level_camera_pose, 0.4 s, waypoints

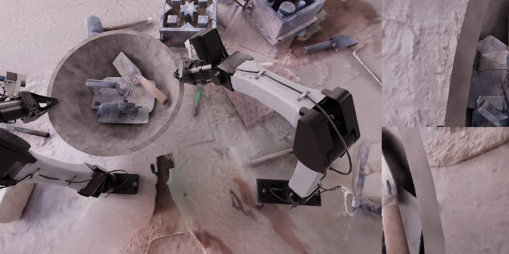R -56 588 347, -67 69 28, 73 66 14, 13. L -467 592 254, 52 69 51, 72 -67 18, 12. Camera 762, -2 96 27, 100 2 0
R486647337433569528573566514013 L383648313552569551572433518012

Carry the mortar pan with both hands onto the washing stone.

R523642335434567535573568506000 L419643324556568547573433511000
